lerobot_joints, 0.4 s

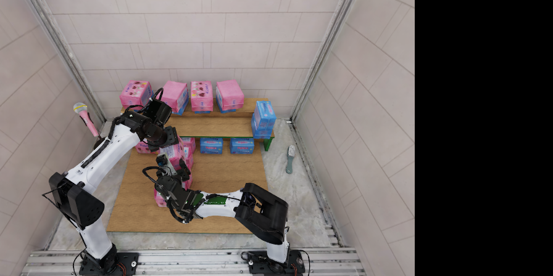R joints 66 109 64 29 57 -4, 324 78 198, 98 14 -13, -18 94 -29, 67. L joints -29 105 110 -68 -3 -43, 388 99 234, 41 -16 -90, -17 95 -25, 67. Camera -105 -59 860, 64 0 -77, -1 -100 -1
{"right_j1.pos": 66.0, "right_j2.pos": 108.8, "right_j3.pos": 64.4, "right_j4.pos": 29.2, "right_j5.pos": 56.5, "right_j6.pos": -4.1, "right_grip.pos": 73, "left_j1.pos": -28.7, "left_j2.pos": 105.3, "left_j3.pos": 109.6, "left_j4.pos": -68.1, "left_j5.pos": -3.4, "left_j6.pos": -42.5, "left_grip.pos": 72}

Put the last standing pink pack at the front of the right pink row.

{"right_j1.pos": 66.3, "right_j2.pos": 108.7, "right_j3.pos": 64.3, "right_j4.pos": 29.1, "right_j5.pos": 56.7, "right_j6.pos": -3.9, "right_grip.pos": 100, "left_j1.pos": -28.8, "left_j2.pos": 105.0, "left_j3.pos": 109.4, "left_j4.pos": -67.9, "left_j5.pos": -3.5, "left_j6.pos": -42.7, "left_grip.pos": 28}
